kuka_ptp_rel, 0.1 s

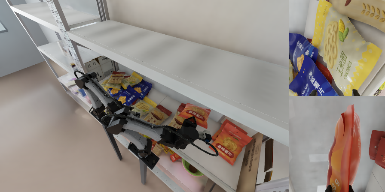R joints -62 55 34 6 -66 74, 254 -386 264, 99 7 -11, -11 -5 -99, 16. L joints -84 83 45 -46 -55 -11, 160 10 104, 82 3 -57, -53 -32 -78, 40. Camera -211 -417 846, 53 45 -72, 64 -77 0

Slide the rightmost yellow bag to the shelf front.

R: PTP_REL {A1 2.16, A2 -3.15, A3 -0.96, A4 -2.77, A5 1.45, A6 -0.42}
R: GRIP(13.3)
L: PTP_REL {A1 0.76, A2 -1.97, A3 1.20, A4 -1.97, A5 1.04, A6 -0.43}
L: GRIP(40.1)
